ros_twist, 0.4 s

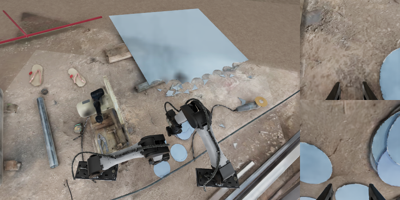R 311 -115 74, -1 6 -100, 35 -93 -6, 51. L 222 67 23, 67 32 -67, 29 -94 -16, 32. Camera -111 44 1224, 52 1 -85, 5 -100 2

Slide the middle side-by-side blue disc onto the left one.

right_twist: {linear: {x: 0.000, y: 0.008, z: 0.001}, angular: {x: 0.00, y: -0.02, z: 0.01}}
right_gripper: {position: 0.049}
left_twist: {linear: {x: -0.010, y: 0.021, z: 0.007}, angular: {x: -0.05, y: -0.06, z: -0.05}}
left_gripper: {position: 0.032}
